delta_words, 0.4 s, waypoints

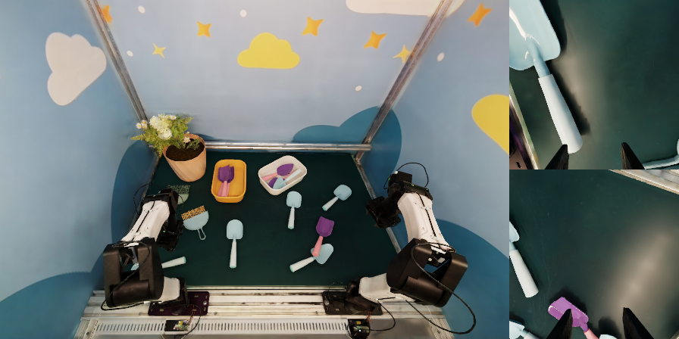R 491 725 382, 7 98 17, 36 14 -92, 44. L -291 801 298, -10 98 -16, 8 17 98, 43. Camera 872, 2 76 65, 100 -3 0

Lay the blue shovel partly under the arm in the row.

R right 0 tipaway 0 close 1 L left 21 down 9 near 40 tipnear 1 ccw 12 tipleft 4 open 1
